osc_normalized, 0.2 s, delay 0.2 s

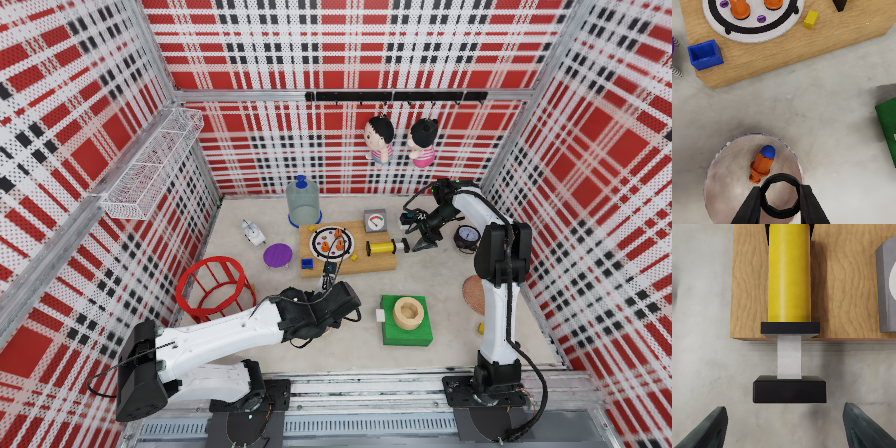R 433 -187 100, -5 52 -85, 99 11 0, 75. L 187 104 155, 61 -14 -78, -24 -97 -2, 26. Camera -140 91 837, 66 -2 -75, -2 -100 1

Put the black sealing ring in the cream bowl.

[0.000, 0.000, 0.000, 0.000, 0.000, 0.000, -0.62, -0.019, 0.011, -0.100, -0.002, -0.013, -0.003, 0.69]
